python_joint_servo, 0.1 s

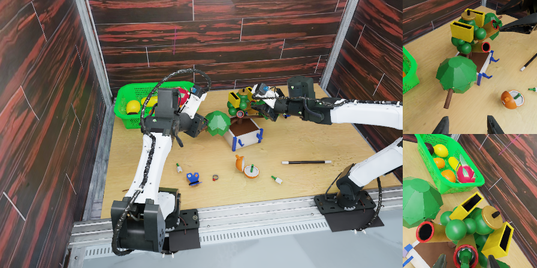R joints 42 69 47 2 2 -32, 306 -41 243, 72 60 -35, 69 -53 50, 38. L joints -14 40 48 -41 29 17, 212 173 262, 60 -64 -48, -73 -69 0, 40. Camera -462 256 835, 72 -9 -68, -12 -99 0
right.servo_j([0.729, 1.212, 0.822, 0.041, 0.027, -0.553])
right.gripper.move(0.038)
left.servo_j([-0.237, 0.689, 0.834, -0.714, 0.508, 0.304])
left.gripper.move(0.040)

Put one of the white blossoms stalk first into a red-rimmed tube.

right.servo_j([0.720, 1.216, 0.812, 0.059, 0.025, -0.549])
